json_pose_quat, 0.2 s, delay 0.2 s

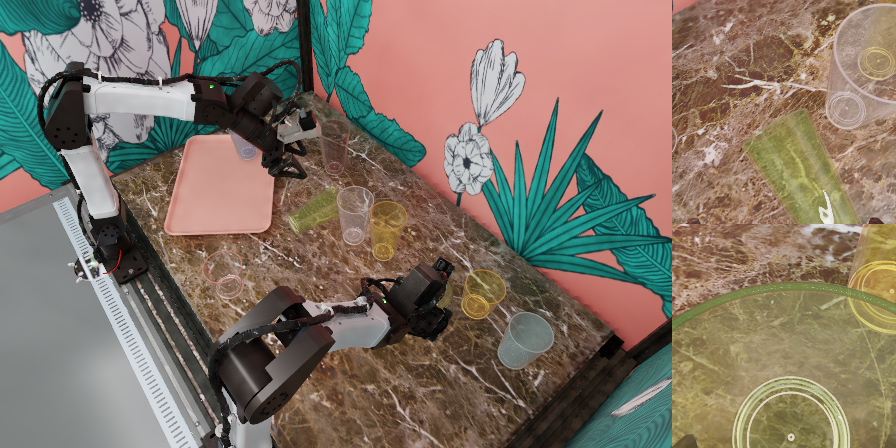R 451 -271 63, 68 14 -72, 19 -98 -1, 78. L 424 122 180, 56 -40 -73, -58 -81 0, 73. Camera 39 -508 873, 38 50 -78, 79 -61 0
{"right": {"position": [0.451, -0.271, 0.063], "rotation": [0.041, -0.924, -0.085, -0.371], "gripper": 0.078}, "left": {"position": [0.424, 0.122, 0.180], "rotation": [0.114, 0.884, -0.285, 0.352], "gripper": 0.073}}

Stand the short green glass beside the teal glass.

{"right": {"position": [0.437, -0.403, 0.098], "rotation": [-0.033, -0.922, 0.091, -0.375], "gripper": 0.063}, "left": {"position": [0.435, 0.065, 0.174], "rotation": [0.189, 0.806, -0.460, 0.321], "gripper": 0.092}}
